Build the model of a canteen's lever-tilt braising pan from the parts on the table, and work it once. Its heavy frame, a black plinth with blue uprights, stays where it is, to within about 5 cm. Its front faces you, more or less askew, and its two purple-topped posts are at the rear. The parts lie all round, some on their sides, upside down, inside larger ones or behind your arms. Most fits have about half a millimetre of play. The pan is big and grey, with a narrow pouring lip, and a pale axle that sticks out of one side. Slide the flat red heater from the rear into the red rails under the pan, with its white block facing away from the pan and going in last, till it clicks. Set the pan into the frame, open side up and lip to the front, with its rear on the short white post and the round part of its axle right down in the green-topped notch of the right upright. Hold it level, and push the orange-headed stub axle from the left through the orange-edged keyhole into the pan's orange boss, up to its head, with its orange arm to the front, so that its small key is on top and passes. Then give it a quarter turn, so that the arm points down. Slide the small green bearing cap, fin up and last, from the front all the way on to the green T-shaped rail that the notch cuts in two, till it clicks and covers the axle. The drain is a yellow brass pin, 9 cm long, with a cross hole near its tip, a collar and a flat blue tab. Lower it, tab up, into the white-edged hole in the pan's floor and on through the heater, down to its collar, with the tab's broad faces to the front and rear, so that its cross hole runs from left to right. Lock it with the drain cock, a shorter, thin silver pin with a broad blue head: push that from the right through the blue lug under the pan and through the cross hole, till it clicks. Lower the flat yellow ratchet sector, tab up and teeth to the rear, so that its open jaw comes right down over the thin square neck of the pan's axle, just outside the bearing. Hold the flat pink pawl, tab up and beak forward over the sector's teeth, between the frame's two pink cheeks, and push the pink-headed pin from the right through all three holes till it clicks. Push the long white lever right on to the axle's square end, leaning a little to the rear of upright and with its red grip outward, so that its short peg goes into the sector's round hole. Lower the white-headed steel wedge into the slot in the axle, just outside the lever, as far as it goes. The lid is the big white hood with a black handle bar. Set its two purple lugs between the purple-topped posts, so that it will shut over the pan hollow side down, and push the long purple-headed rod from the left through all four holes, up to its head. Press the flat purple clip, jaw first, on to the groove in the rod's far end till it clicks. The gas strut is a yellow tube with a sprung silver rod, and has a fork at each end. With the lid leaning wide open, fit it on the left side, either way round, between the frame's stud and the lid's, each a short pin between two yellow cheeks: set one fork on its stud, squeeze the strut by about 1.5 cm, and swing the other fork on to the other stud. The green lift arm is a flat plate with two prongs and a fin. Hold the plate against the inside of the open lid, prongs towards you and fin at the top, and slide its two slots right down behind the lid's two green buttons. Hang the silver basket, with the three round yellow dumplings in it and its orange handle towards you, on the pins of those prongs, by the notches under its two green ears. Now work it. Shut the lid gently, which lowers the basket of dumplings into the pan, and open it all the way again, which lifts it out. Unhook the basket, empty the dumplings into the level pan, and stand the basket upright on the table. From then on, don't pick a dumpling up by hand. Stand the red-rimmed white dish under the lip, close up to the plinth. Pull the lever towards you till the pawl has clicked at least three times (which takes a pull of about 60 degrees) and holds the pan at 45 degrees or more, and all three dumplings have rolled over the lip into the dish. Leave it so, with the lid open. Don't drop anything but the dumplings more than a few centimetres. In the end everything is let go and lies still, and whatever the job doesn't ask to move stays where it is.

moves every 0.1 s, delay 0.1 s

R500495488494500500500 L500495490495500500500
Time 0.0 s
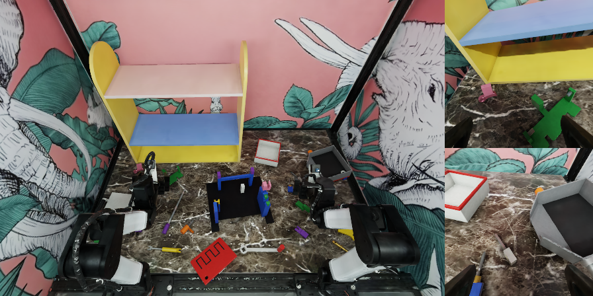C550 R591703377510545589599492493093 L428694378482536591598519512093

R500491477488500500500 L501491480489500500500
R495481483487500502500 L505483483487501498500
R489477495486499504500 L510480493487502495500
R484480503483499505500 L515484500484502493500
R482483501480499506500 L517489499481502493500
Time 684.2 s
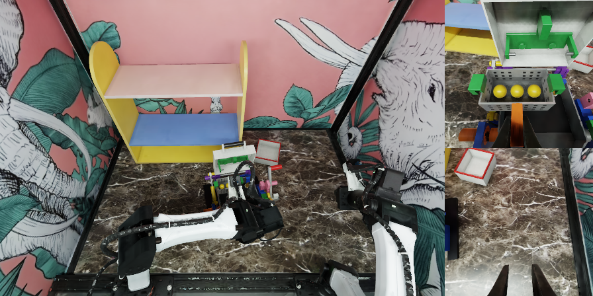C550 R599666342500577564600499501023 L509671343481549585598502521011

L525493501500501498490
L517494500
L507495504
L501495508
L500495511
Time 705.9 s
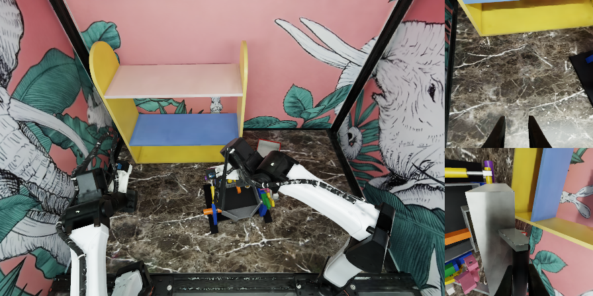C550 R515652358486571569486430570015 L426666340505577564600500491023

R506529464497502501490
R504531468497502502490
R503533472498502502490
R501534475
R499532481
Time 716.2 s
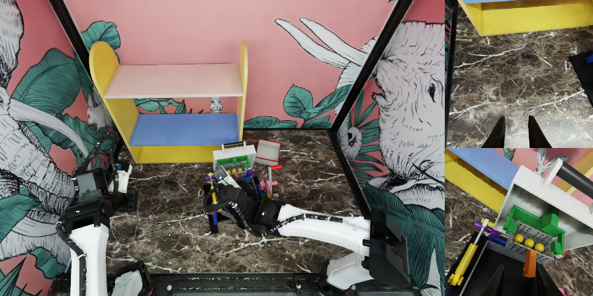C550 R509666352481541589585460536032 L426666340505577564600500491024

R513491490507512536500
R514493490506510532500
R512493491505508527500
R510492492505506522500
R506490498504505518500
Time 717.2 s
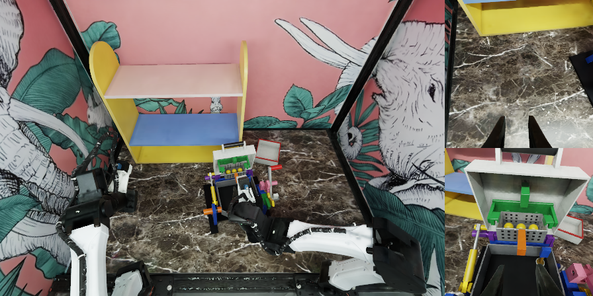C550 R515670349480527594598496522032 L426666340505577564600500491024

R501501506500501505500
R500501504500501504500
R499501502500500503500
R498500500
hold
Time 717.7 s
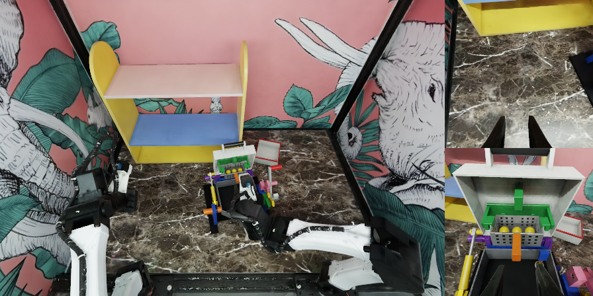C550 R516670351481526595598498520032 L426666340505577564600500491024

hold
hold
R497502507
R495504514
R495505517
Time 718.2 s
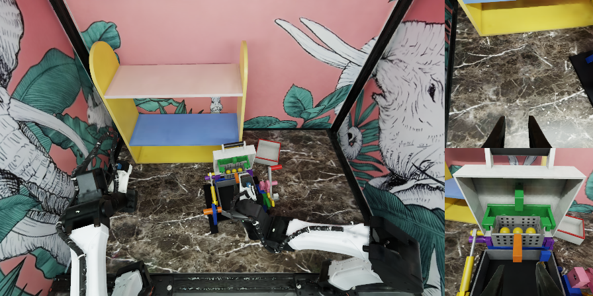C550 R516671352481526595598499520032 L426666340505577564600500491024

R493501516
R492494510
R492490509502498502500
R492489509502498502500
R492489511
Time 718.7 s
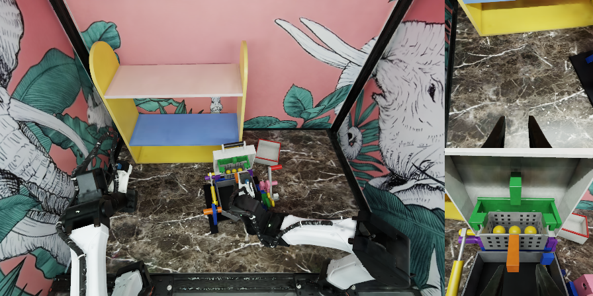C550 R516675357482528594598499519032 L426666340505577564600500491024

R492490511
R492491511
R492491509
R493490507
R493488505
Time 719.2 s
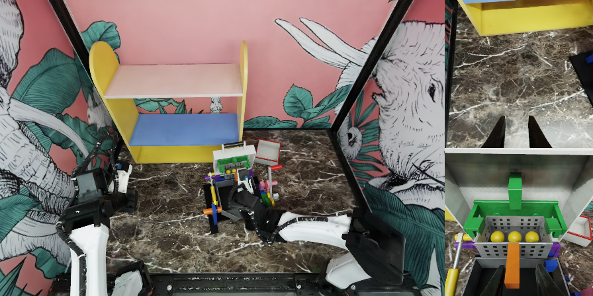C550 R515676360482529594598499519032 L426666340505577564600500491024

R494488504
R495488503
R495489503
R495489503
R496490503
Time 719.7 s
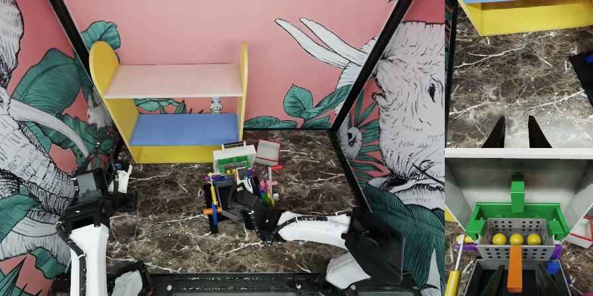C550 R514675360481527594598500520032 L426666340505577564600500491024

R498495502
R500499501
hold
hold
hold
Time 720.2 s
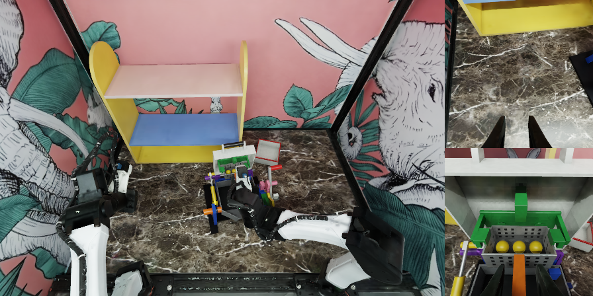C550 R514673361480526594598500520032 L426666340505577564600500491024

R500500500500501500467
R500500500500501500467
R500500500500501500487
R500500499500501500490
R500500499500501500490
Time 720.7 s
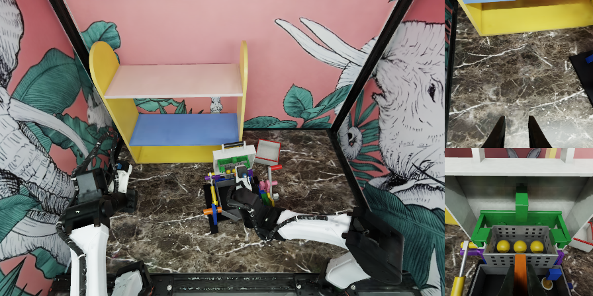C550 R513673361480526594598500520011 L426666340505577564600500491024

R500500499500501500490
R501500500
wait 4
R501497501
R500493502
R500491501504499501490
R500489500507498502490
R500490499507498502490
R500492499506499502490
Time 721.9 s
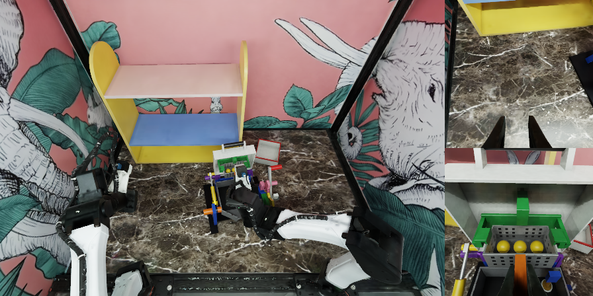C550 R513672361481525595598499520011 L426666340505577564600500491024

R500493499504499502490
R501495499503499502490
R501496499503499502490
R500496499503499502490
R500496499502499502490
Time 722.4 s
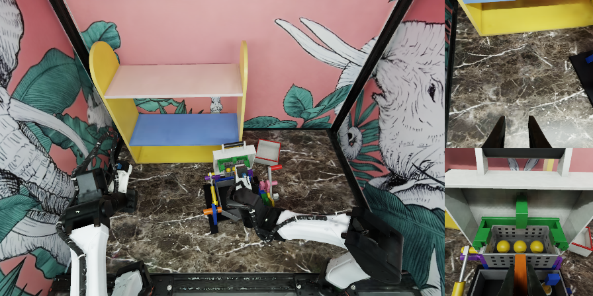C550 R513671361481522596598499520011 L426666340505577564600500491024

R500496499
R500497499
R500498499
R500498499
R500498499
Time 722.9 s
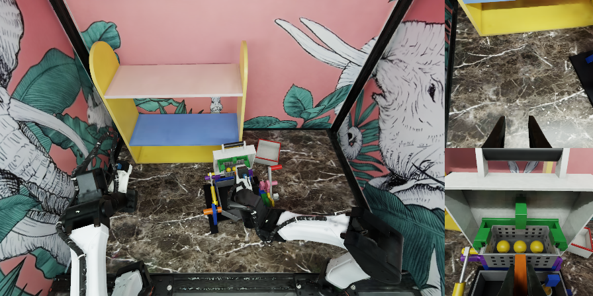C550 R514671361480521596598500520011 L426666340505577564600500491024

hold
hold
R500498500
R500498500
R500498500
R499498499
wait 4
R502500496501500500490
R504500491502501500490
R505500487
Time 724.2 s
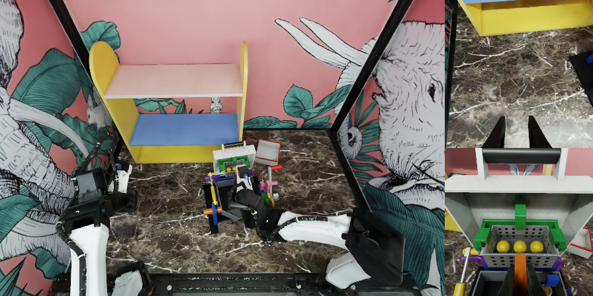C550 R514671360480521596598500521011 L426666340505577564600500491024

R504498485503502501490
R505497486503503501490
R507499486503504501490
R507501483502503500490
R507503479501502499490
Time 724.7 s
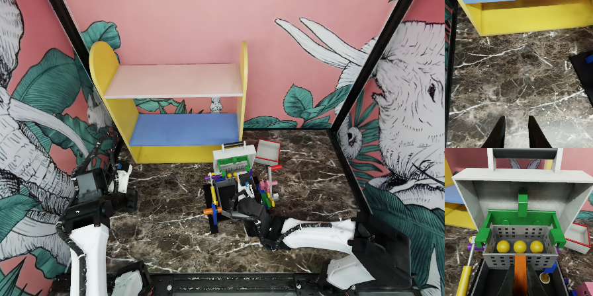C550 R515672355479519596598499522011 L426666340505577564600500491024

R509506483498500492490
R513510489496500484490
R517512494494500476490
R518515494492498471490
R518512494492497468490
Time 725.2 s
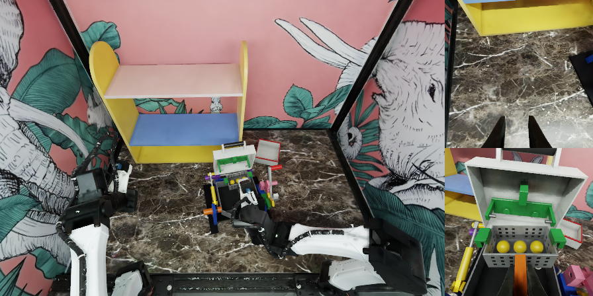C550 R518673349478524595596489525011 L426666340505577564600500491024

R515506495492496468490
R512503496494495468490
R511504496495494467490
R511508496497494466490
R511509496497494466490
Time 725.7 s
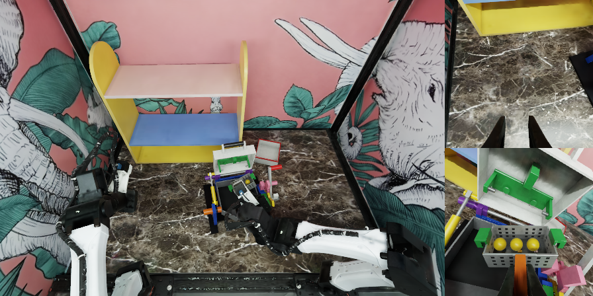C550 R522675346484538591583456533011 L426666340505577564600500491024

R510507496498494467490
R509505497499494467490
R508506497501495468490
R506507496502495468490
R505509496503496467490
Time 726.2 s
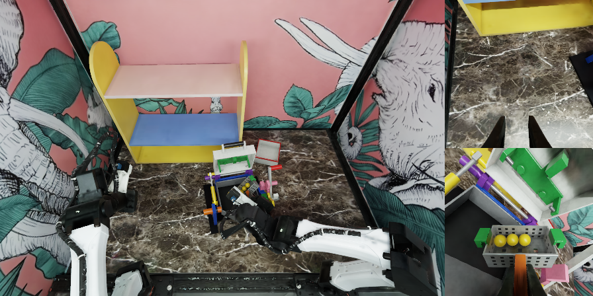C550 R525678344489544589560432541011 L426666340505577564600500491024

R505510496503496466490
R505509497504496466490
R506509497504496466490
R503503499506496466490
R500498501507496466490
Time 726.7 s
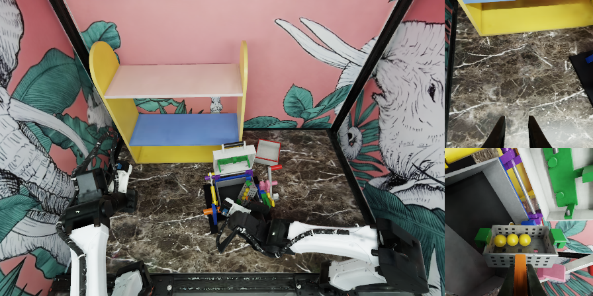C550 R525682342496545589533416544011 L426666340505577564600500491024

R496493502507496466490
R495491502508497466490
R495491502508497466490
R495491502509496465490
R496493501509496465490
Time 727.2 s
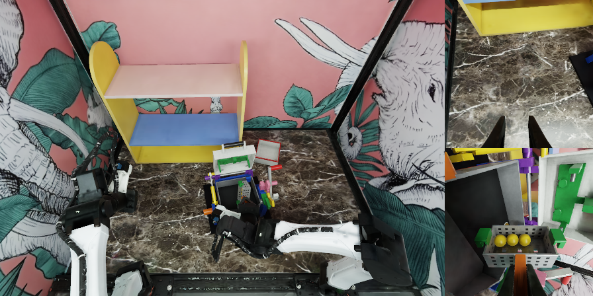C550 R521681342502540591501409540011 L426666340505577564600500491024

R496494500510496464490
R495495500510497466490
R496496500510497468490
R497495500510498472490
R497496500509498476490
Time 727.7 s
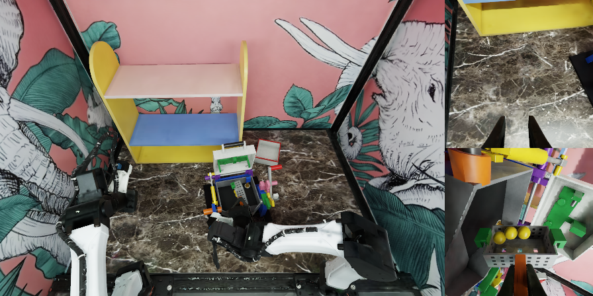C550 R517680341506532594469411533011 L426666340505577564600500491024

R495498499509499479490
R495500499508499480490
R497500499507500484490
R499498500506501488490
R501497501505502491490
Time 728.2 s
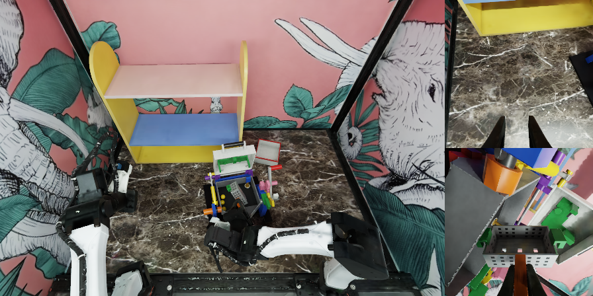C550 R515681340506527596453416527011 L426666340505577564600500491024

R501497501505502492490
R501498501505502492490
R501498501505502492490
R501498500504502493490
R502498500503501495490
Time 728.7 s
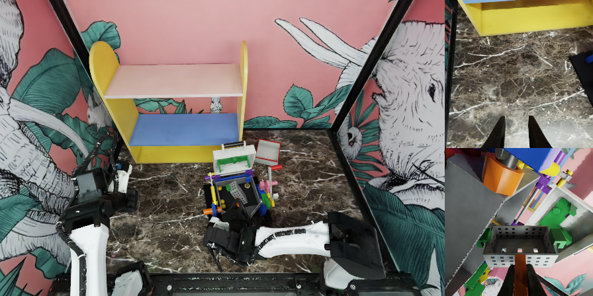C550 R515681341508524597449418525011 L426666340505577564600500491024

R502498500502501497490
R503499500
R502501500
hold
hold
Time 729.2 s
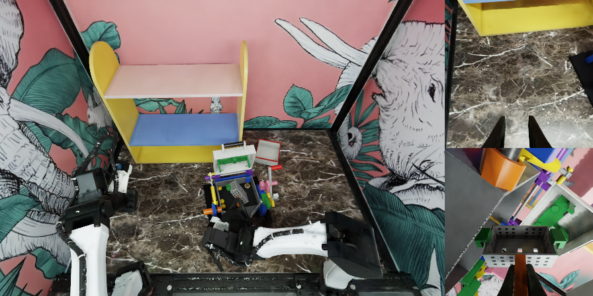C550 R516680341510521597447418523011 L426666340505577564600500491024

hold
R503503500497501509490
R506505501495503517490
R509505502493505524490
R510504502491505528490
R512500503490506531490
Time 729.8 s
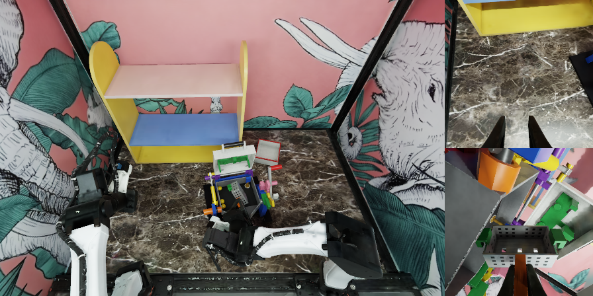C550 R516681341510524597457414526011 L426666340505577564600500491024

R513498503490506533490
R512501502491506534490
R511505501491506533490
R510508500492506533490
R508507500493505535490
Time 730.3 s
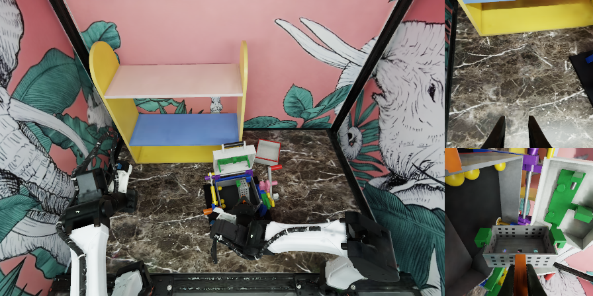C550 R521680342508535594490407535011 L426666340505577564600500491024

R508505500493506536490
R506502501494506537490
R501496504494506537490
R498492505495505536490
R492483507495505535490
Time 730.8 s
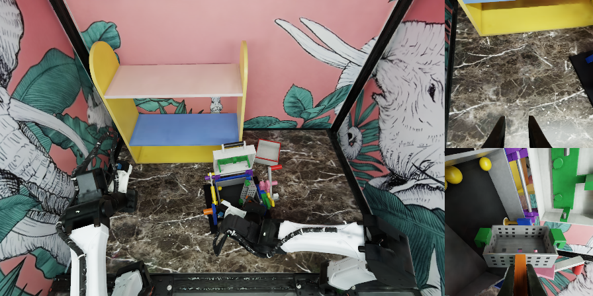C550 R525681343503541591524411540011 L426666340505577564600500491024

R489475508496505534490
R486461509496505530490
R483446511497504527490
R484438511497503521490
R488441509497501516490
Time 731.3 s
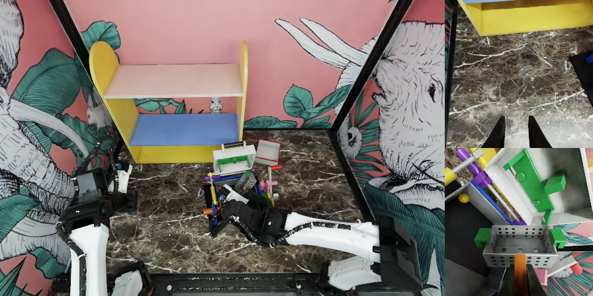C550 R520666347497543590554425538011 L426666340505577564600500491024

R493450505496500510490
R496460503496499506490
R498463502495499503490
R499464502495499501490
R501456502495499502490
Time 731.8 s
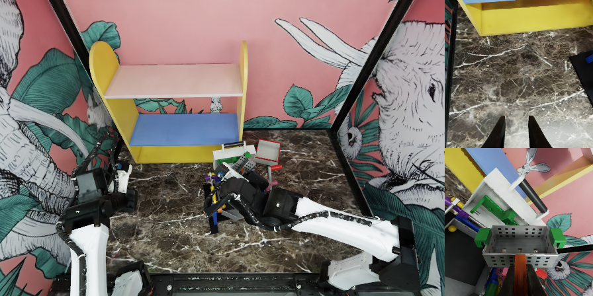C550 R519647349496542590560429536011 L426666340505577564600500491024

R505450502495500504490
R511449513495503511490
R517452524496506517490
R519476533497508518490
R514495533497507517490
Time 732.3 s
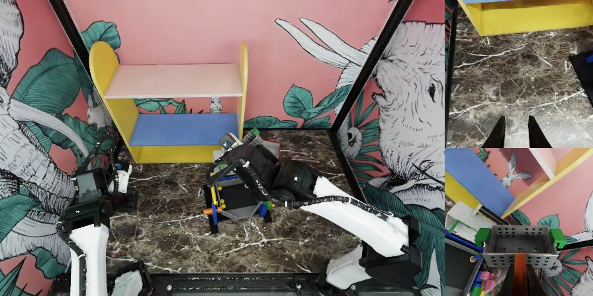C550 R523624356498542591569435531011 L426666340505577564600500491024

R505508530498505516490
R498507525500502516490
R495507521501501515490
R495505518501500514490
R495502516502500514490
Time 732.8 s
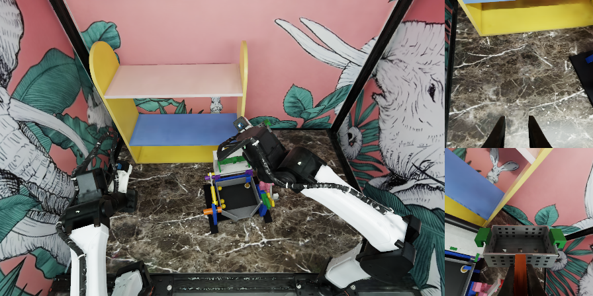C550 R530627366505544590578442524011 L426666340505577564600500491024

R495501514502500513490
R495501512502499512490
R495500511502499511490
R496500511502499511490
R496499511502499511490
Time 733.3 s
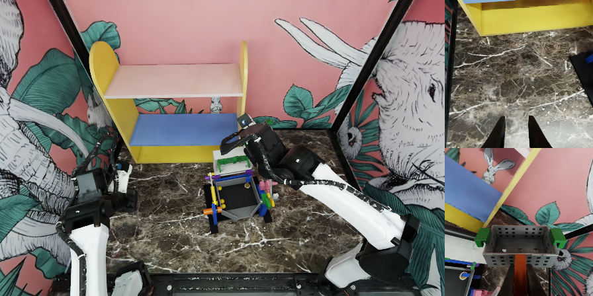C550 R532628369506544590581446521011 L426666340505577564600500491024

R495498509502498510490
R493497507501498509490
R492497505501497509490
R492497504501497508490
R492496504501497508490
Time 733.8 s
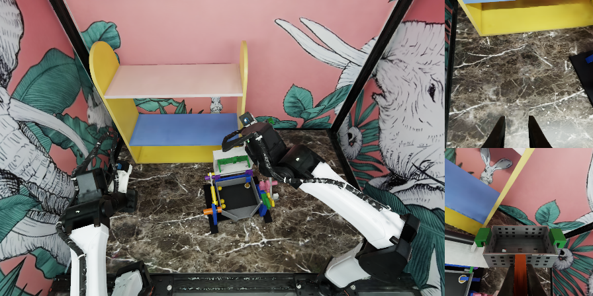C550 R532629371507544590583447520011 L426666340505577564600500491024

R492496504502497508490
R493496504502497507490
R495497503502498506490
R498498501501499503490
R500497499
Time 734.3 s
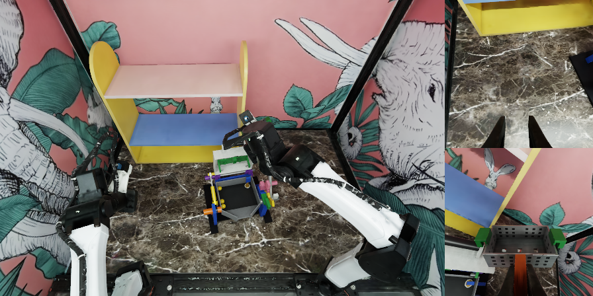C550 R530629372502543590585452521011 L426666340505577564600500491024

R501497498
R502497498
R502497498
R502497498
R502497498
R502497498
R502498498
R502498499
R501499499
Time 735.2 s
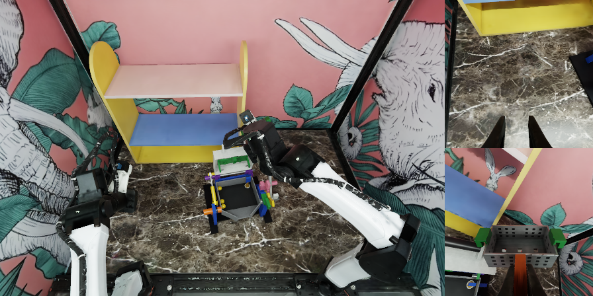C550 R530628372501543590586453521011 L426666340505577564600500491024

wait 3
R510506511500504503490
R519511522501507506490
R519512523501507507490
R521513526503506509490
R518510526504505512490
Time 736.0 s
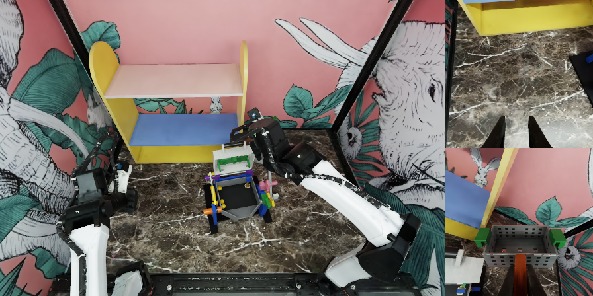C550 R537632377508543590588455514011 L426666340505577564600500491024

R517509526505505512490
R522507527506506513490
R523507526507506513490
R526509526507506513490
R518504521506503511490
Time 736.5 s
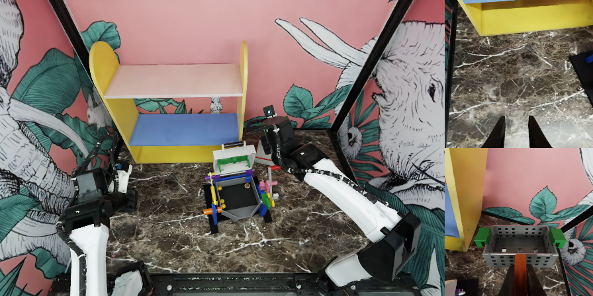C550 R549639387514542590593463502011 L426666340505577564600500491024

R519502519507503510490
R521503518508503511490
R529507520508505511490
R523504516507504509490
R522502516508503509490
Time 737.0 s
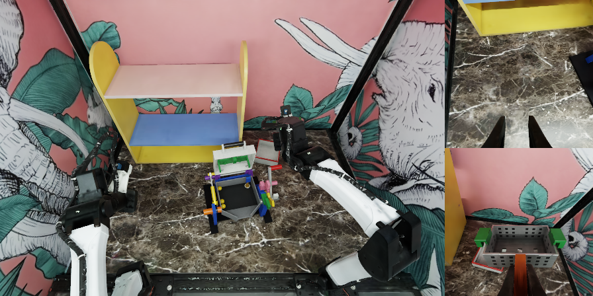C550 R563645394522539589595472489011 L426666340505577564600500491024

R523504516509502509490
R528509517509503509490
R523505514508502508490
R520504514509501508490
R520507515510501508490
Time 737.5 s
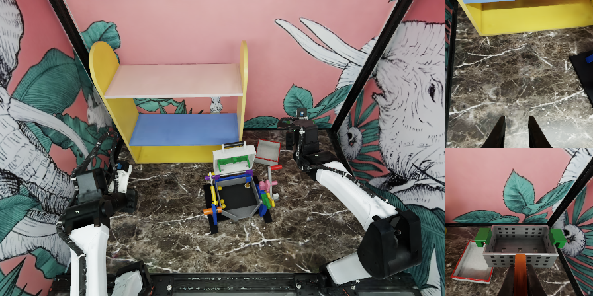C550 R575650398526536589596480480011 L426666340505577564600500491024

R525515516510501508490
R521511514508501506490
R517514514508499505490
R514519516508498505490
R519531517507498505490
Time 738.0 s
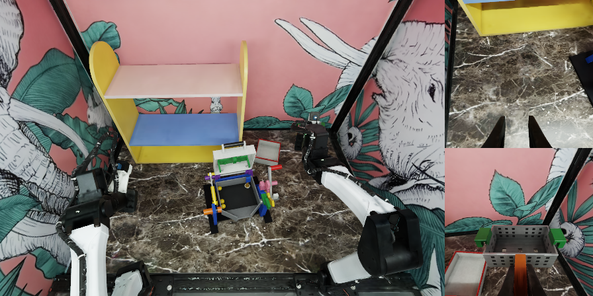C550 R585655400529531590596487474011 L426666340505577564600500491024

R515528515504499504490
R514528513504498504490
R512526511506497504490
R516532510507497504490
R514528509505498503490
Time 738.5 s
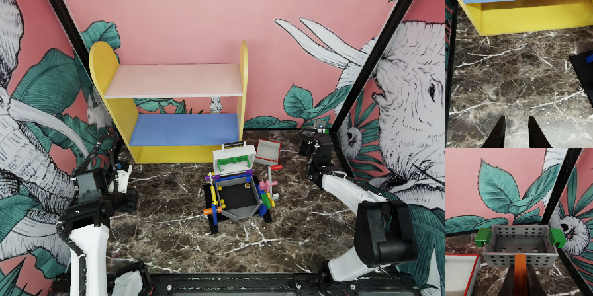C550 R594666402531530590595491471011 L426666340505577564600500491024

R512528507505497503490
R512525504506496503490
R517530502507497503490
R513527502505497503490
R511527499505497503490
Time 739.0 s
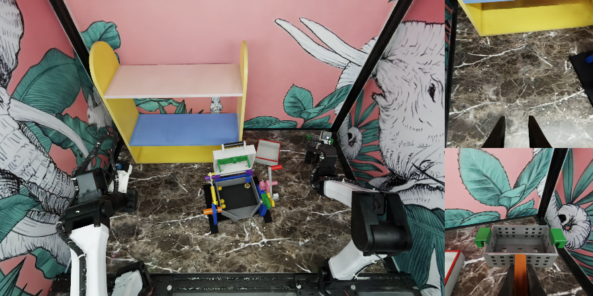C550 R603679401532529590595494468011 L426666340505577564600500491024

R511525496506496503490
R515529492506497503490
R512524495504497502490
R510524492503497502490
R508523490504497502490
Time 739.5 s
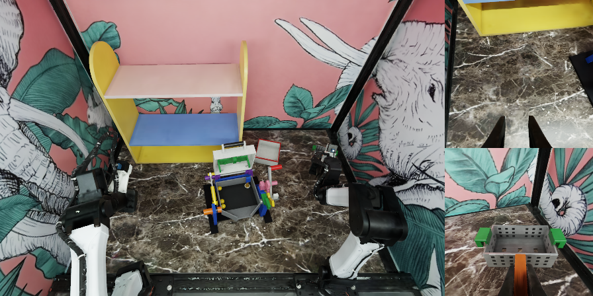C550 R610691397533530589594497466011 L426666340505577564600500491024

R507521490504497502490
R509526488502498502490
R508523488503498502490
R505522491503498501490
R503523493502498501490
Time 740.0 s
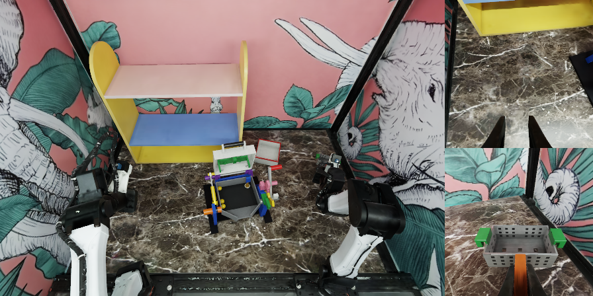C550 R615700391535530589593499464011 L426666340505577564600500491024

R499521498502497501490
R497518501503497501490
R497512502503497501490
R496511501502497501490
R496510501502497501490
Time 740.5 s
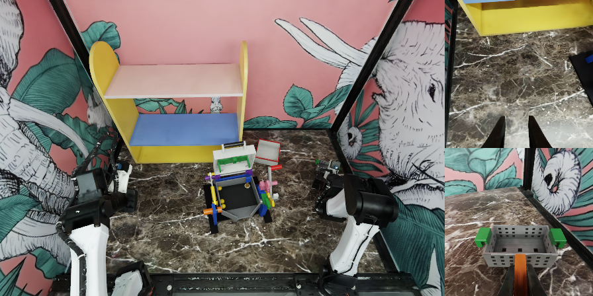C550 R616707389535531588593499463011 L426666340505577564600500491024

R496513500501497501490
R496516500499497501490
R496514500499497501490
R496512500500497501490
R496513500500496501490
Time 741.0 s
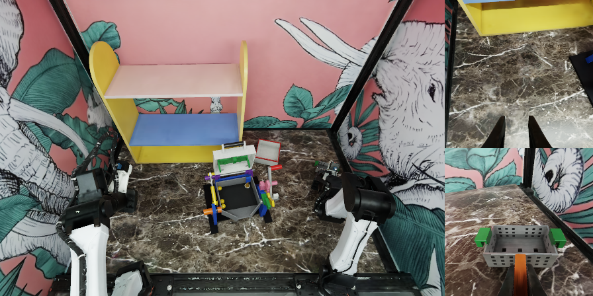C550 R616710389535531588593499463011 L426666340505577564600500491024

R496513500500496501490
R496511500500497501490
R496507500500497501490
R497505501501497501490
R496506501501497501490
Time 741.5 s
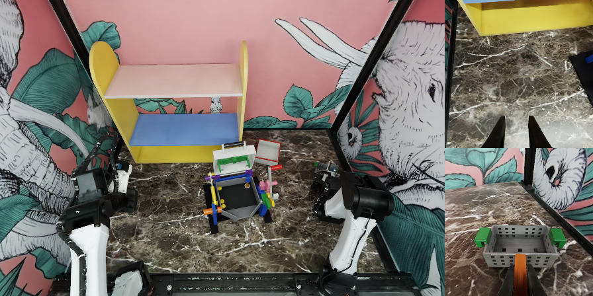C550 R616712389535532588593499464011 L426666340505577564600500491024

R496505501501497501490
R497505500
R498503500
hold
hold
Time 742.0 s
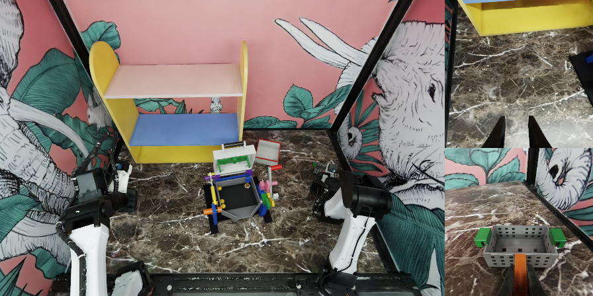C550 R615713389532531589594500466011 L426666340505577564600500491024

R500502499
R500502499
R501502499
R501502499
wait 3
R500500501500500500514
R500500502500500500514
R500500502500500500512
